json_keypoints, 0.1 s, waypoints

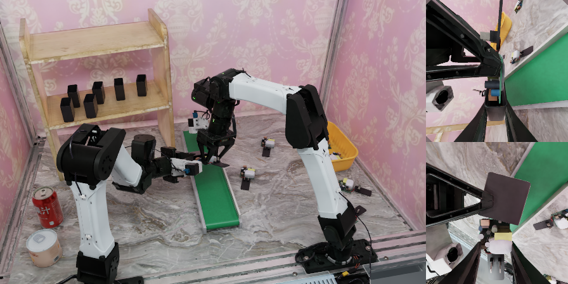R 295 -20 152, -13 24 -96, 50 -82 -27, 49. L 338 33 123, 45 -86 -24, -43 3 -90, 28. Camera -587 152 852, 80 -16 -58, -20 -98 0
{"right": {"points": [310.5, -49.5, 266.9, 278.3, 8.0, 160.9, 312.4, -48.6, 142.2]}, "left": {"points": [283.5, 135.9, 151.5, 327.7, 33.4, 101.3, 348.1, 32.2, 144.6]}}

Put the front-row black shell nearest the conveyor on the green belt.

{"right": {"points": [313.8, -47.5, 265.9, 282.1, 5.3, 158.2, 312.5, -46.9, 141.9]}, "left": {"points": [282.8, 136.5, 151.3, 329.6, 34.2, 104.6, 346.9, 33.3, 142.4]}}
